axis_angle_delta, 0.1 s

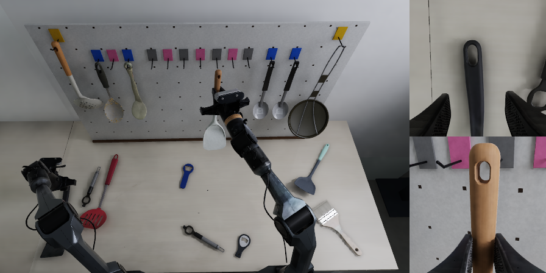R 527 -56 463, 96 29 -8, 28 -96 -6, 19. L 360 577 94, 16 7 -98, 3 -100 -7, 48. Camera -115 23 1181, 54 -3 -84, -4 -100 1

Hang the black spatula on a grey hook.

right position: 0.4 0.2 0.6; rotation: -0.36 -0.88 0.31 1.7; gripper: 0.0
left position: -0.9 0.6 -2.3; rotation: -0.37 0.92 0.14 6.2; gripper: 4.8
